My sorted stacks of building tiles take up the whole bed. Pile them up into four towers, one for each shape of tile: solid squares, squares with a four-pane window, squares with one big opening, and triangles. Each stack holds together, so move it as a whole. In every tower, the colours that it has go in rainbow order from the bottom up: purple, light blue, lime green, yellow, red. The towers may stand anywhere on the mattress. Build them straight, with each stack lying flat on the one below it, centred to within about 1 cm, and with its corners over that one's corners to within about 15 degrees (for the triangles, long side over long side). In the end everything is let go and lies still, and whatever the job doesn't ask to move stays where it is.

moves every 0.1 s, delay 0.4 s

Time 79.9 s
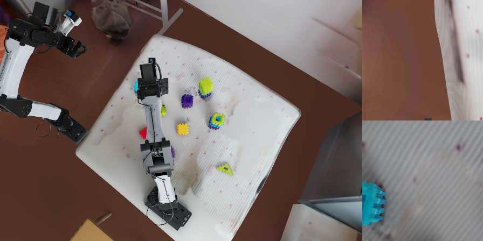C572 R468773382499583555600502498080 L397735407529588539580500440094

R481508503500513497500
R487510503500511497500
R495509505501511497500
R499507510502510497500
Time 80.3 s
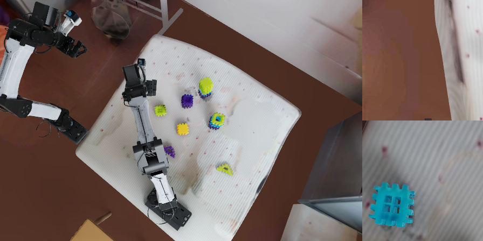C572 R458774382503583556599503490080 L397735407529588539580500440094

R500507509502509496500
R498505508502507496500
R498502506502506496500
R502498506502505497500
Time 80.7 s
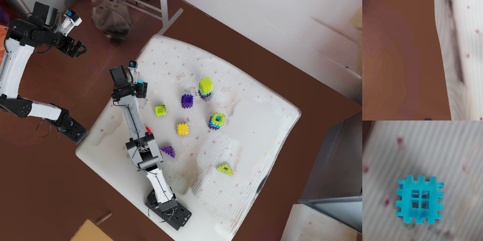C572 R449780382508584554598502482080 L397735407529588539580500440094

R506498506502505497500
R508499507502504496500
R508502508502504496500
R507503508502503496500
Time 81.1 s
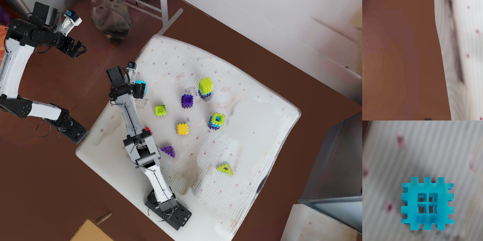C572 R447783383510584553598502479080 L397735407529588539580500440094

R507501508502503496500
R507497509503503497500
R507495508504503497500
R507494508504503497500
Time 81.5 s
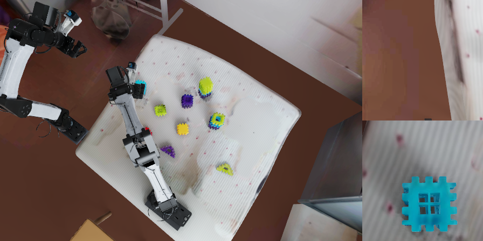C572 R446785383511585552597501478080 L397735407529588539580500440094

R507493508504503497500
R507494507503503497500
R507494507503503497500
R507494507503503497500
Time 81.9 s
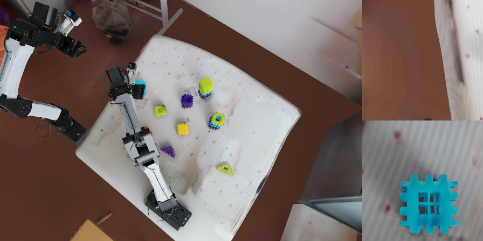C572 R446786383511585552597501477080 L397735407529588539580500440094

R507494507503502497500
R507494507503502497500
R507494507503502496500
R507494507503503496500
R507494507503502497500
R507494507503502497500
R507494507503502497500
R507494507503502497500
R507494506503502497500
R506494506503502497500
R505495505502502498500
R504496504
R504497504
R503499502
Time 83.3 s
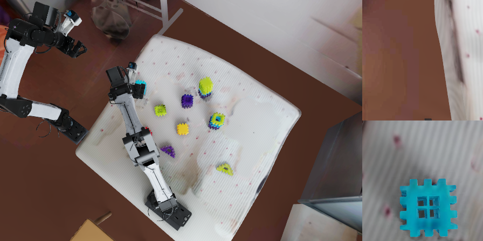C572 R447786384512584553597501476080 L397735407529588539580500440094

R503499502
R503498502
R504499502
R504499502
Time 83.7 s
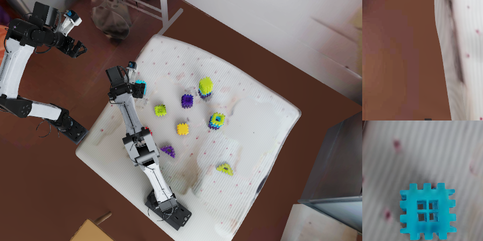C572 R447785385512583554597501476080 L397735407529588539580500440094

R505504509
R506509515501502498500
R507519521501503498500
R510526523500503498500
R511532518500503498500
R510533513501502498500
R507529507
R505527504
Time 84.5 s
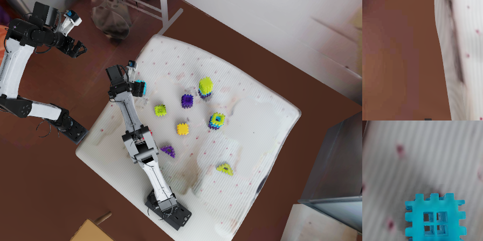C572 R446791389513584553597500475080 L397735407529588539580500440094

R505524503
R506521502
R506515501500501498460
R506510500500501498460
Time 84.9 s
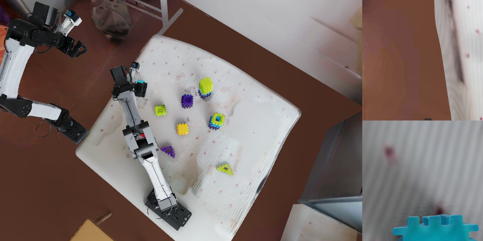C572 R448800392514583553597501474080 L397735407529588539580500440094

R506507500500501498470
R506507499500501498483
R507506499499501498483
R507506499499501498483
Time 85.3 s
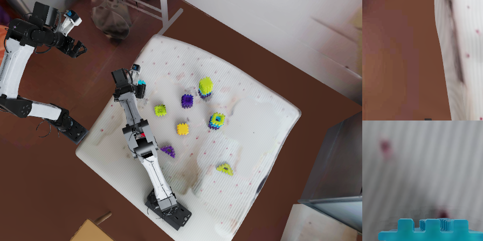C572 R447803392514583554597501474050 L397735407529588539580500440094

R507497498
R507487498
R509472497499500498490
R510457496
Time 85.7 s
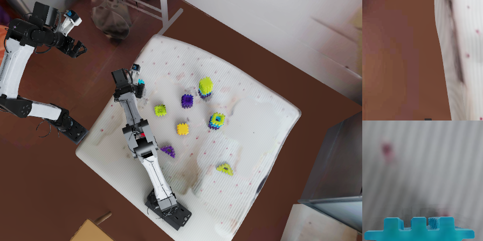C572 R447803393514582555596502474050 L397735407529588539580500440094

R524449490500498498490
R537443483501496499490
R546445478502495499490
R547450477503495500490
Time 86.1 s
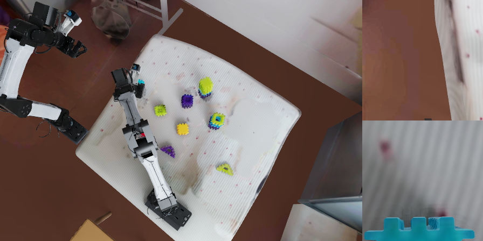C572 R448802392514584553597500474050 L397735407529588539580500440094

R542460480503493500490
R524473487503493501490
R522476487503492501490
R524474486503492501490
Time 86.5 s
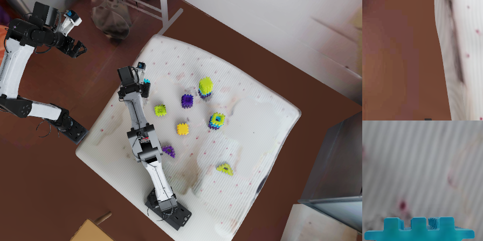C572 R458792387515584552597498475050 L397735407529588539580500440094

R531469481503492501490
R526468488505494501490
R526466488506493501490
R526470486505492501490
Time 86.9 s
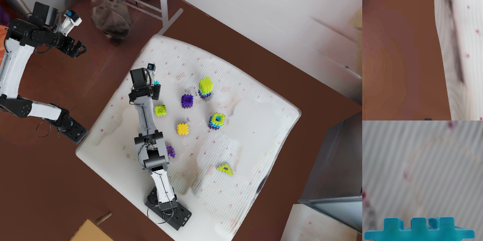C572 R468787382512585551598498480050 L397735407529588539580500440094

R530472480504491501490
R524474485504493501490
R525472485504493500490
R525473484504492500490
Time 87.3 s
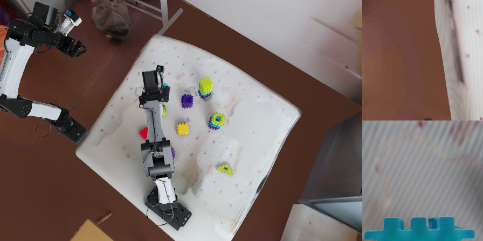C572 R479781376509585553599499484050 L397735407529588539580500440094

R529474477502491500490
R523478480502493500490
R526482481502492500490
R525489481501491501490
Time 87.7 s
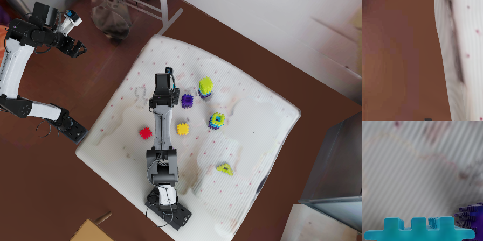C572 R488777373507584554599500489050 L397735407529588539580500440094

R527493480501491501490
R519491485501493501490
R510496491502493500490
R502500497503493501490
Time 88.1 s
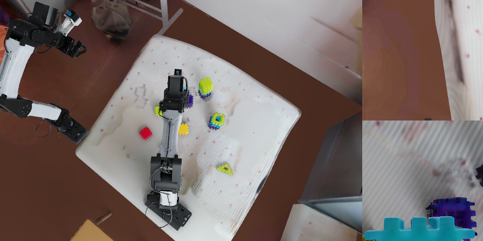C572 R499773368505583555600499492050 L397735407529588539580500440094

R501505499503494501490
R503505501504495501490
R505503503504496500490
R504501503504497500490
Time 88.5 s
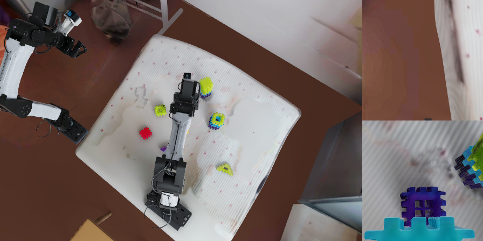C572 R506775365503584554600499495050 L397735407529588539580500440094

R501503504503497501490
R500506503502497501490
R500508503
R501510503
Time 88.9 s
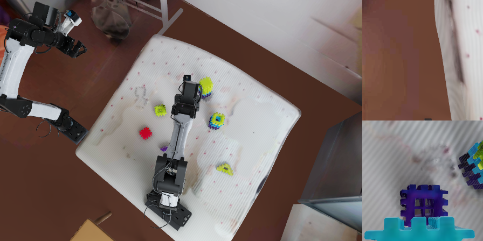C572 R507777365502584555600499498050 L397735407529588539580500440094

R501509502
R500506501
R500503500
hold
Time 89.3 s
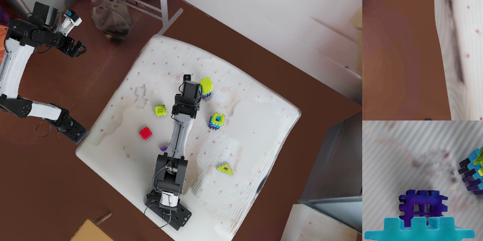C572 R507779366502583555600499499050 L397735407529588539580500440094

hold
hold
hold
hold
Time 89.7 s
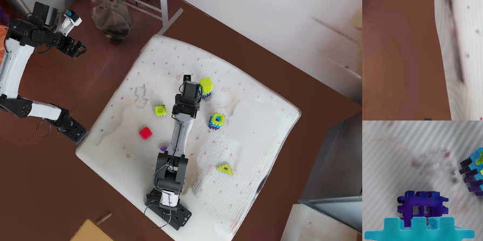C572 R507780367502583556600499499050 L397735407529588539580500440094

hold
hold
hold
hold
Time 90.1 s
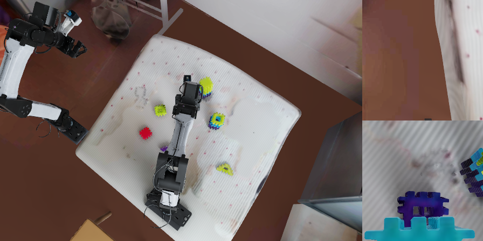C572 R507781367501583556600499500050 L397735407529588539580500440094

hold
hold
R501503506
R501507511500498500490
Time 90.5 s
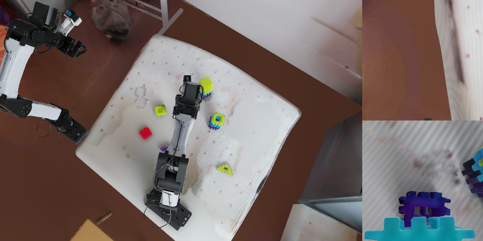C572 R507781367500583556600500501050 L397735407529588539580500440094

R502509514
R502508515501497500490
R502503514
R502498513503499500490
R502499512503499500490
R501502511
R501504510
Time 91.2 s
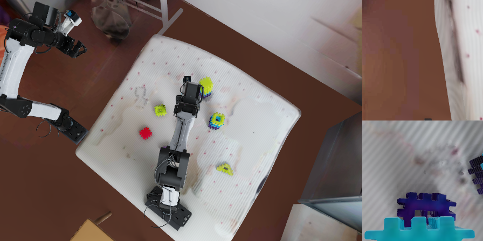C572 R507786368498584554600501503050 L397735407529588539580500440094

R501502508
R501500507
R501499505
R501500504
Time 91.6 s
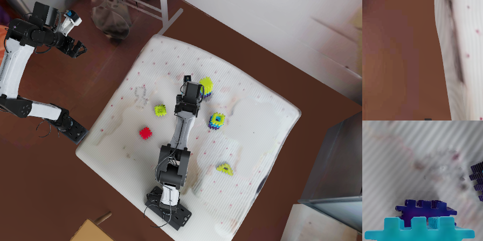C572 R507788370497584555600501503050 L397735407529588539580500440094

R501500504
R500500504
R500500504
R500501504
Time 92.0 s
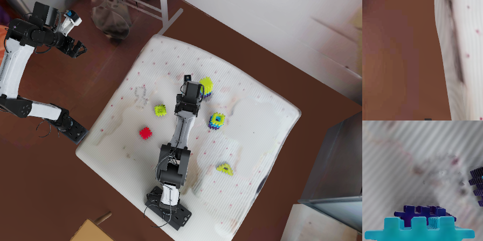C572 R508787371497583556600501503050 L397735407529588539580500440094

R500500504
R500500504
R500501504
R500501504
R500500504
R500501503
R500500503
R500501503
R500501503
R500500503
R500501503
R500500503
R500501503
R500501503
R500501503
R500501503
R500500503
R500500503
R500499503
R500497503
R500497503
R500497506
R501497508501500499490
R501497508502500499533
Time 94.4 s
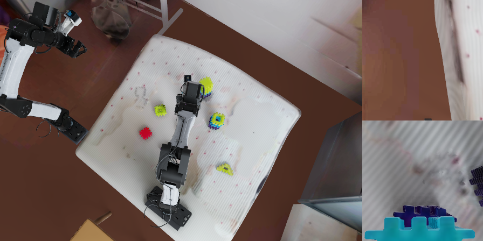C572 R508788371497583555600501503050 L397735407529588539580500440094

R500496507502500499533
R500496505501500499523
R500497504
R500497503
R500497503
R499487503
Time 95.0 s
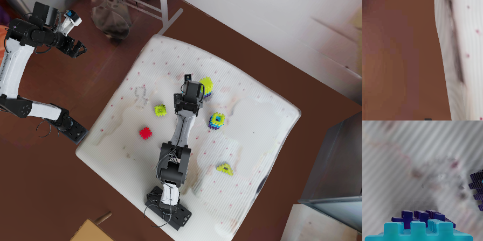C572 R508788372498583556600501503081 L397735407529588539580500440094

R500476503
R499458501
R498447498498499500500
R485452488496498500500
R472461478494497500500
R473478474493498500500
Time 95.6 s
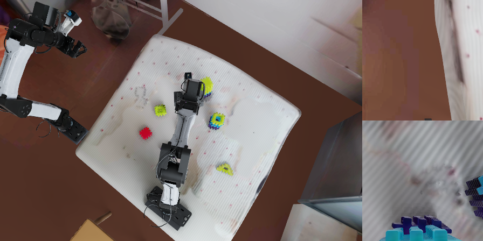C572 R508783374498582558600500503081 L397735407529588539580500440094

R466486472492497500500
R465488473493498499500
R461488471493498499500
R470490475495499499500
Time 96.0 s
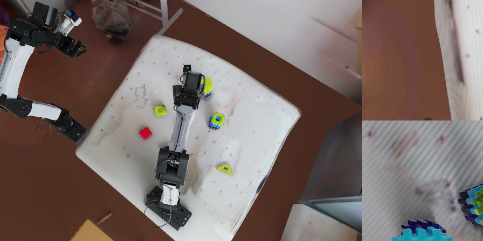C572 R504772373496583556600500507081 L397735407529588539580500440094

R470494472494500499500
R470498471493500498500
R469500470492500498500
R469510473493499498500
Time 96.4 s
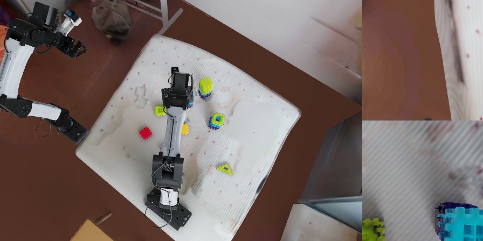C572 R492769368493585552599501513081 L397735407529588539580500440094

R475522477493499498500
R484525481494500498500
R490525490496501498500
R494522497498501498500
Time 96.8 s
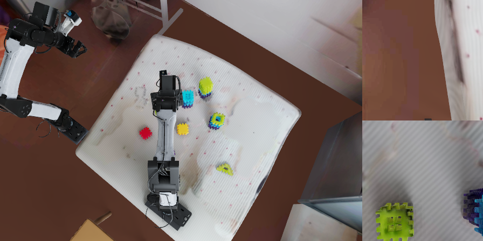C572 R481770363491588547599501517081 L397735407529588539580500440094

R497522500
R497523500498500498500
R497523499497500498500
R497519498497500498500
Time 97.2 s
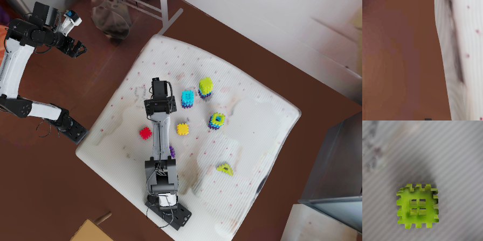C572 R477779358491590542598502518081 L397735407529588539580500440094

R497515498
R498514497
R498514496
R498516496497500498500
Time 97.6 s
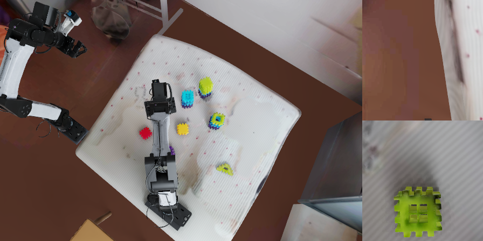C572 R477785359491591541598502518081 L397735407529588539580500440094

R498516496497500498500
R498514496
R498510495
R498507495
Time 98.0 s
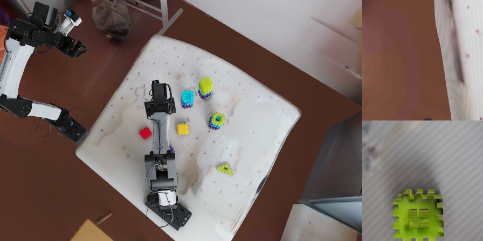C572 R476787360491591541598502519081 L397735407529588539580500440094

R498507495
R498507494
R498507494497500498500
R498507494497500498500
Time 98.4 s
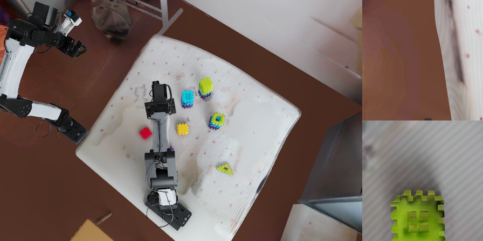C572 R476789360491591541598502519081 L397735407529588539580500440094

R498507493497500498500
R498507493497500498500
R498507493497500498500
R499507493497500498500
R499507494497500498500
R499506494
R500505495
R500504495
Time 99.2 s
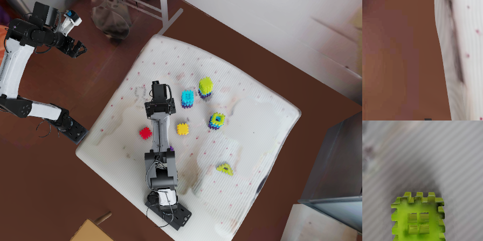C572 R476789360491591541598501519081 L397735407529588539580500440094

R499504496
R500505495
R500505495
R500505495
R500504495
R500505495
R500504496
R499504496
R499504496
R499504496
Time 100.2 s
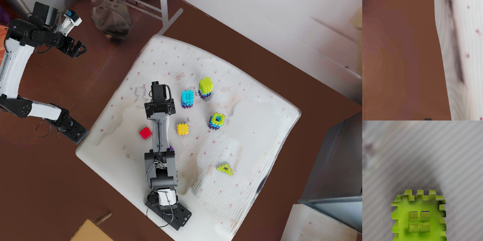C572 R476789360491591541598501519081 L397735407529588539580500440094

R500504496
R500504496
R500504496
R500503496
R500503496
R499512502
R497520507
R496533510
R496539512
R498537509
R499534507
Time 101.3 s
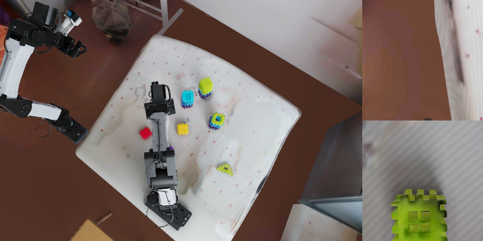C572 R476792360492592539598501519081 L397735407529588539580500440094

R499523507503501500500
R499515508503501501500
R499507508503501501460
R499502505503501500460
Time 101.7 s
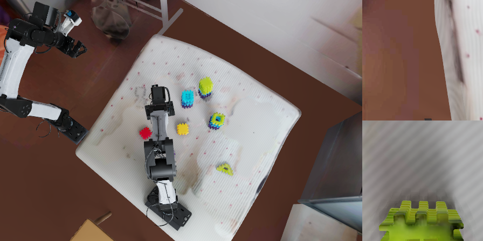C572 R475806361492593536598501520081 L397735407529588539580500440094

R500501502501501500470
R500501501501501500483
R499501501500501500484
R499501500500501500484
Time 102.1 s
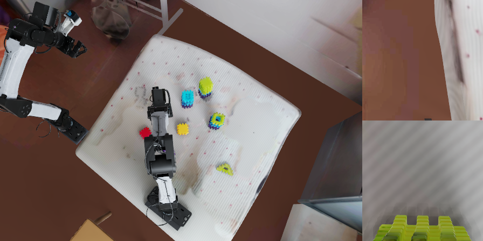C572 R475810363492592538598500520049 L397735407529588539580500440094

R499491500
R499481500
R499461500
R499441501501502501490
R499421504503504501490
R499409504504505501490
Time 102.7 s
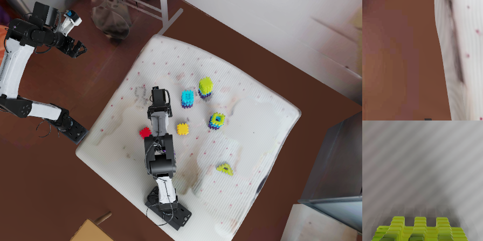C572 R475810362492592538598500519049 L397735407529588539580500440094

R502408500503506500490
R506415493500507500490
R517428487498508500490
R527437485497508500490
